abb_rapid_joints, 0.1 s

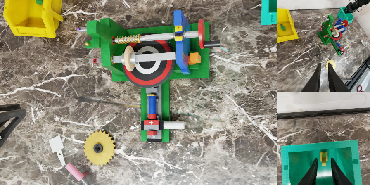R joints 3 149 140 -53 3 6, 610 -283 58, 47 -3 -88, -7 -100 0, 33. L joints -2 68 58 -46 30 12, 295 216 202, 50 -51 -71, -47 -84 27, 18. Camera 299 -189 692, 7 32 -95, 3 -95 -32
T_ROB_R: MoveAbsJ [2.6,149.2,140.5,-53.2,2.7,6.2], vmax, fine, tool0;
T_ROB_R: g_MoveTo 32.7;
T_ROB_L: MoveAbsJ [-1.9,67.7,58.5,-46.1,30.5,12.0], vmax, fine, tool0;
T_ROB_L: g_MoveTo 18.1;

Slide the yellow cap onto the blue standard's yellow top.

T_ROB_R: MoveAbsJ [2.5,151.9,143.0,-54.2,2.4,5.8], vmax, fine, tool0;
T_ROB_R: g_MoveTo 34.0;
T_ROB_L: g_MoveTo 17.7;
